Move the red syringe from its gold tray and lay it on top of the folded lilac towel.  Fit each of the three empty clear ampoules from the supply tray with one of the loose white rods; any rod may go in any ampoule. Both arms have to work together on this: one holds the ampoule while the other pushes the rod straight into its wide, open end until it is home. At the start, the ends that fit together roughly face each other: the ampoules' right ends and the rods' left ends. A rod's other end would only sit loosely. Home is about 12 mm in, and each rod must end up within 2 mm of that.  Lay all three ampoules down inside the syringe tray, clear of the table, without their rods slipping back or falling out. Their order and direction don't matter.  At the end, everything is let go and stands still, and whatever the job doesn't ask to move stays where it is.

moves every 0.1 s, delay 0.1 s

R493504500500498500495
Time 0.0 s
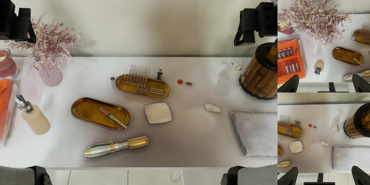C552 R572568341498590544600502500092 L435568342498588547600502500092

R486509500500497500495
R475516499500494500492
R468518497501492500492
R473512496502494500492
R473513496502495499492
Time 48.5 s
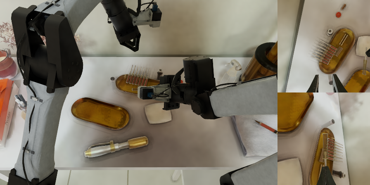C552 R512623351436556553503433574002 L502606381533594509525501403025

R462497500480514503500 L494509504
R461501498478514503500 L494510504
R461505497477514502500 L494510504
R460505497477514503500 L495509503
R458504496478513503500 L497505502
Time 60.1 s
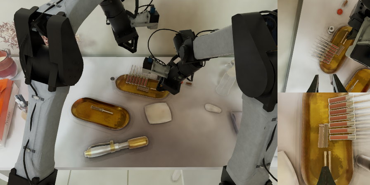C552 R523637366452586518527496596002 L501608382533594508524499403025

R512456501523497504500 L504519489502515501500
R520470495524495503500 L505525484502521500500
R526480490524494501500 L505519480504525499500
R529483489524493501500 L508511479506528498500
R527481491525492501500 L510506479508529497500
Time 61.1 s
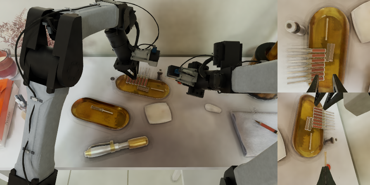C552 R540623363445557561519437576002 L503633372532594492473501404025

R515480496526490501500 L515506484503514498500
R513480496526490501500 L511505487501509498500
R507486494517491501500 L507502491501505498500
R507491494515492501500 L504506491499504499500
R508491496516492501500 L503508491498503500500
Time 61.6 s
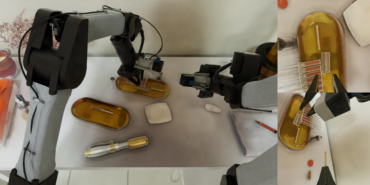C552 R545618364440538571514418556002 L506636369532594490464503407025

R508494495513494502500 L503508492498503500500
R502496493510493502500 L503508492498503500500
R496496493509491502500 L503508492498503500500
R494497493505492501500 L503507492498503500500
R494498493502494501500 L503507492498503500500
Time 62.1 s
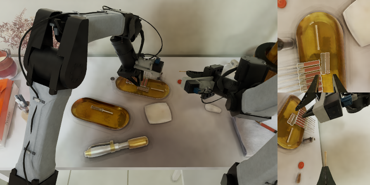C552 R546616364434525571511410541002 L506637369532594490464502407025

R493496494502495500500 L503507492498503500500
R495497495501496500500 L502505494
R497497496501497500500 L501503497
R497496497502498500500
R498496497502498500500
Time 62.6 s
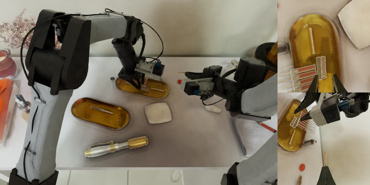C552 R545616363433524570510410542002 L506639367532594487461501408025

R498496497
R498497497
R499497497
R499497498
R500496499
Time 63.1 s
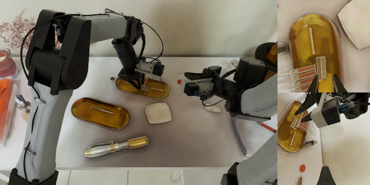C552 R545616363432524569510410541002 L506639367532594487461501408025

R500496500
R501497500
R501497500
R501498500
hold
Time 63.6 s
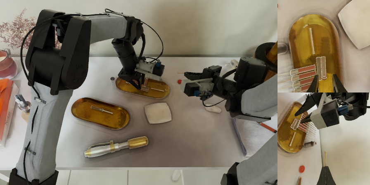C552 R544615362431523569509409540002 L506639367532594487461501408025

hold
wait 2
L500502500500500500495
L500505499499500501495
L499507498498500501492
L499509498498500501494
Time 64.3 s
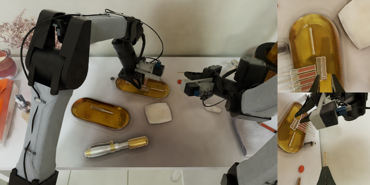C552 R544615362431523569509409540002 L506639367532594487461501408020

L499509498
L499508498498500501500
L500507498
L501506498
L503505497
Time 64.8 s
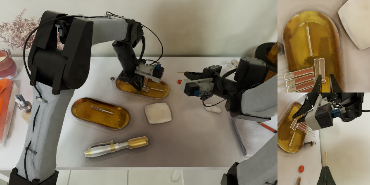C552 R544615362431523569509409540002 L506641366531594486461499408016

L504505496
L504506495
L503507495
L501505497
L501503498
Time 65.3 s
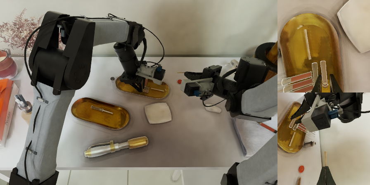C552 R544615362431523569509409540002 L507642365531594486460499408016

L501503499
L501503499
L500503499
L500502499
hold
hold
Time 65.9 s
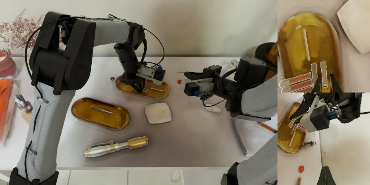C552 R544615362431523569509409540002 L507643365531594485461499408016

hold
hold
hold
L500500500500500500495
L500500500500500500495
L500500500500500500494
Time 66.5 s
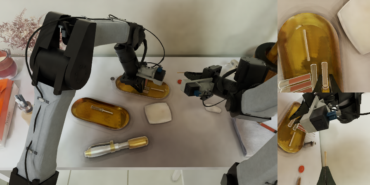C552 R544615362431523569509409540002 L507643365531594485461498408012

L500500500500500500495
L500500500500500500495
L500500500500500500495
L500500500500500500495
L500500500500500500506
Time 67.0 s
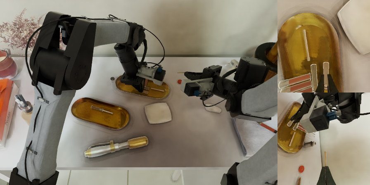C552 R544615362431523569509409540002 L507643365531594485461498408007

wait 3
L500494501501500500500
L501488502503500499500
L502474505506500497500
L503460507509500496500
L505449508512500495500
L507439509515500493500
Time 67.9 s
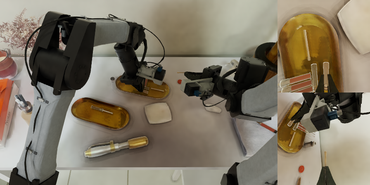C552 R544615362431523569509409540002 L508642365531594486461500408008

L511443504511492495500
L514453499506484497500
L516463494501478499500
L516468492499474500500
L515467493499472500500
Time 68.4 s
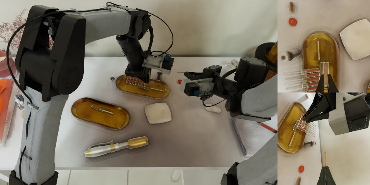C552 R544615362431523569509409540002 L514630364535594495473505404008

L514465494499471500500
L514463494500471500500
L514464495500471500500
L513464496500471500500
L511464498501473499500
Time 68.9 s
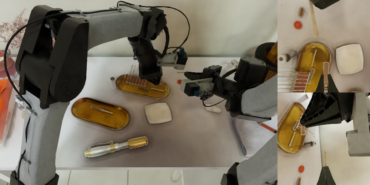C552 R544615362431523569509409540002 L521626359532595499504497400008

L508464501503478499500
L508464506505484498500
L508464509507490498500
L509465511508493497500
L507469510507496498500
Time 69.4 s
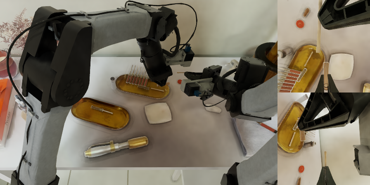C552 R544615362431523569509409540002 L525623356530595501524493403008

L507473510506497498500
L507477511506498498500
L508481511506498499500
L505486509505499500500
L503489508504499500500
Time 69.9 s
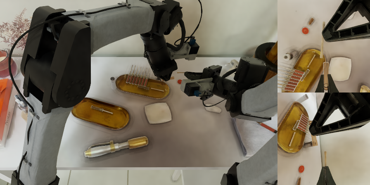C552 R544615362431523569509409540002 L529619358532595504526496404008

L500490507504499501500
L500490507504499500500
L500489508504499500500
L500489507504499500500
L500491506503499500500
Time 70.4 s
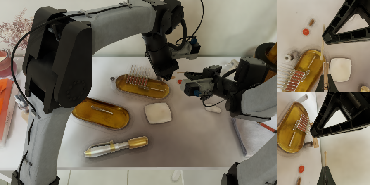C552 R544615362431523569509409540002 L529617359532595506527497404008

L499495504
L499496502
L499498501
hold
hold
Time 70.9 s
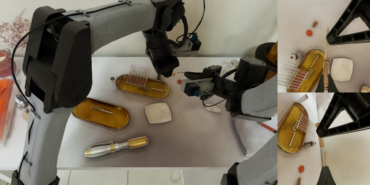C552 R544615362431523569509409540002 L529616359532595508527499404008

R500502500
R499503500
R499503499
R500503500
R500503500
R500502500
R500502500
R500503500
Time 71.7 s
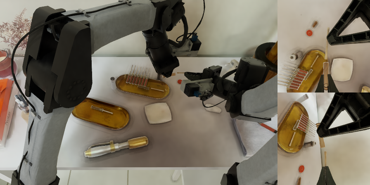C552 R544615362431523569509409540002 L529616360531595508527499404008

R500503500
R500503500
R500503500
R500502500
hold
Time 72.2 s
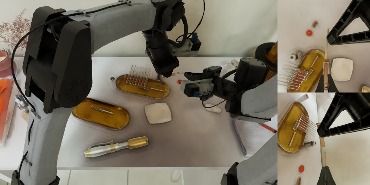C552 R544615362431523569509409540002 L529616360531595508527499404008

hold
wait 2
R498500500496500504500 L500499500499497500500
R496500499493501507500 L500499500498494499500
R494500499494500506500 L501499501499494499500
R492499499496499504500 L501499501499496499500
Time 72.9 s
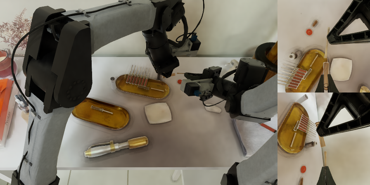C552 R544616362431523569513411543002 L529616359531595507530497405008

R491499498498498502500
R492499498
R494499499
R496499499
R497499499
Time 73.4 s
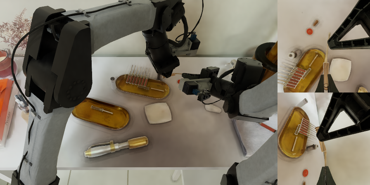C552 R542616362430524568515412546002 L529616359531595507532497405008

R497499499
R497499499
R498499500
R498498500
R498498500
R498498500
R498498500
R498498499
R499498499
R499498499
R499498499
R499498499
R498498499502497499500
R496498499503497498500
R496498499505496497500
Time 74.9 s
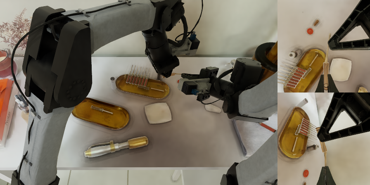C552 R542616362430524568514412546002 L529616359531595507533497406008

R496498499505496496500
R495498498507495494500
R495498499509495492500
R497499499508496494500
R497499499505496496500
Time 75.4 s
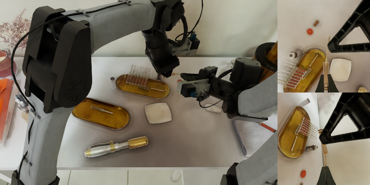C552 R541616362430524567508409541002 L529616359532595507533496406008

R498500499503497497500
R498500499502497498500
R498500499501498499500
R498500499
R498501499
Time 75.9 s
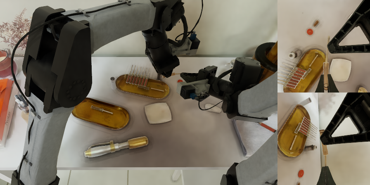C552 R541616362429523567505408538002 L529616359532595507533496406008

R498501499
R498501499
hold
hold
R498500499502498499500 L500500500501503501500
R496500499503497497500 L500500501502505501500
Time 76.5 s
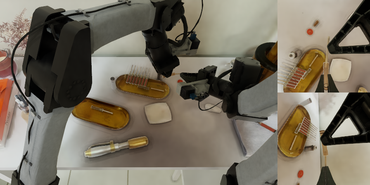C552 R541615362429523567504407537002 L529616359532595507533496406008

R494500499505496496500 L500500501503507501500
R493499499506496495500 L500499502504509501500
R492499498505496496500 L501499502503507500500
R491500497503496498500 L502499501502505500500
R494500498502497499500 L502499501502504499500
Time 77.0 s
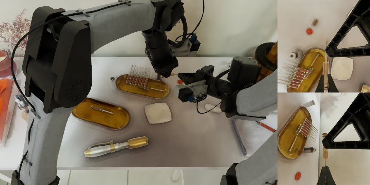C552 R539615361427523565499405533002 L528617359530595507527499404008

R493500498 L502499501501503499500
R493500498 L502499501
R494500497 L503499501
R494500497 L503499501
R494500497 L504499500
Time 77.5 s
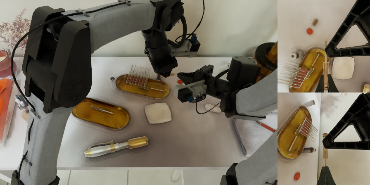C552 R538615362428524565498405532002 L528617360530595508525500403008

R494500497 L504499500
R495500497 L504499500
R495500497 L504499500
R495501496 L504499499
R496501496 L504499499
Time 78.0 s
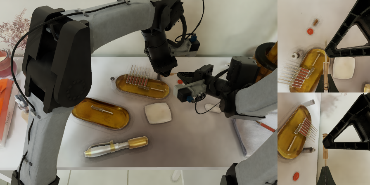C552 R538615362428523565497405531002 L528616360530595508525500403008

R496501496499497501500 L504500499
R496501496499497501500 L503500499
R496501496499497501500 L503500498
R496501496499497501500 L503500498
R496501496499497501500 L503500498500501499518
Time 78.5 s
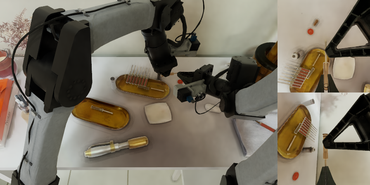C552 R538615362428523566497405530002 L528616360530595508525500403008

R496501496498497501500 L503500498500500499518
R500501498 L500502497499500501511
R510500506500505499500 L492508495498499504500
R513500509501507498500 L491508496498499505500
R512500509501507498500 L491508496498499505500
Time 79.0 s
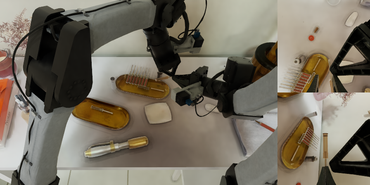C552 R534615358421523558497405532002 L531614361535593509523501403025

R510500508501507498500 L491508496498499504500
R510500508501506499500 L493507498499499504500
R508500505500505499500 L494500499500499502500
R505502503499503500500 L495492500502499500500
R502502501 L490481504504499498500
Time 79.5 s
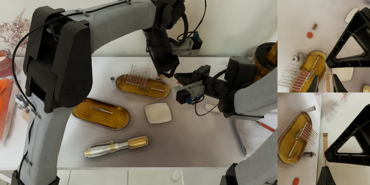C552 R536615361425523562496405530002 L530615360533594508524500403025

L485470508506499497500
R496502498496501501500 L475469517506500497500
R491503496494502501500 L466471526505500497500
R487503495493502501500 L462475533504500497500
R480500493492502500500 L465477535504501496500
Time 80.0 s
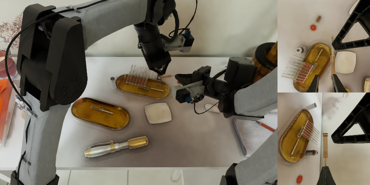C552 R536617361427526563498407535002 L521613363530595507525500403025

R475499492490503500500 L469484533503502496500
R473499492489504500500 L470494532501503498500
R482498495493504501500 L480500523500503498500
R479501494489506501500 L479500524501503498500
R471503490484507501500 L475497525500503498500
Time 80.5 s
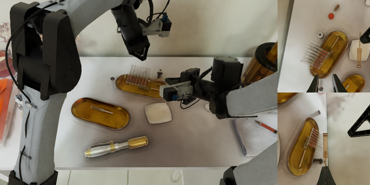C552 R528618358429535561500413549002 L508609374530595508526500404025

R474500492488505501500 L482495522501503497500
R474496496489508501500 L484497522502502497500
R471496496486509501500 L488497517502502498500
R462494495483509502500 L493496512502502497500
R461489499484511503500 L498497509502502497500
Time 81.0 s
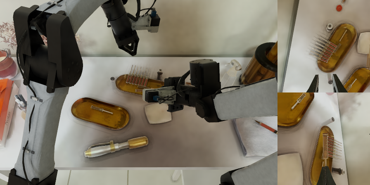C552 R516624351434552554502429570002 L500609380529595507525499403025

R460489499483512504500 L498497507501501497500
R460492498482513504500 L499497506501501497500
R459494497481513504500 L499497506501500497500
R458499495480513503500 L499497506501500497500
R458500494480512503500 L499498505
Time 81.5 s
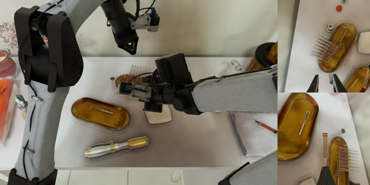C552 R501625347440565545511450586002 L500609381530595507524499403025

R457499494480512504500 L500499503
R456498494479512504500
R454498492479511504500
R455499491479511505500
R457501490480511505500
